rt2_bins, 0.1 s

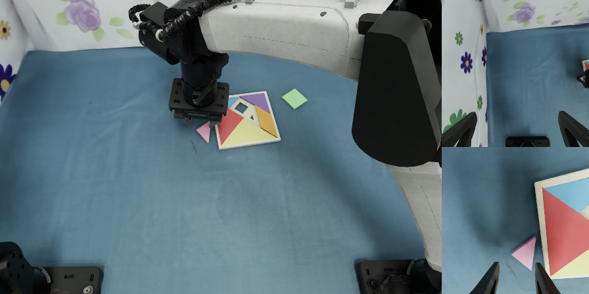R 304 55 34, 3 3 -100, -10 -99 -4, 40. L 277 351 316, 46 -1 -89, -2 -100 0, 94. Camera -5 31 497, 47 -3 -88, -2 -100 3

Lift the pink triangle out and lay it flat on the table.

0 128 128 128 128 128 128 144 128 128 128 128 128 128 0
